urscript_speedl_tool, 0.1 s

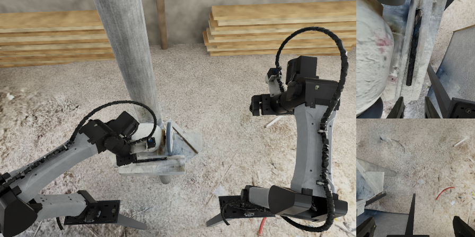R 291 541 380, -3 89 46, 100 1 4, 93. L -184 709 270, 20 98 7, 24 2 -97, 26. Camera 2079, -1 85 53, 100 2 0

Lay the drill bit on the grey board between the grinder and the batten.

speedl(in_tool([0.000, 0.000, 0.000, 0.00, 0.00, 0.00]), a=5) # right
rq_move(0) # right
speedl(in_tool([0.019, 0.001, 0.054, -0.07, -0.04, 0.15]), a=5) # left
rq_move(185) # left
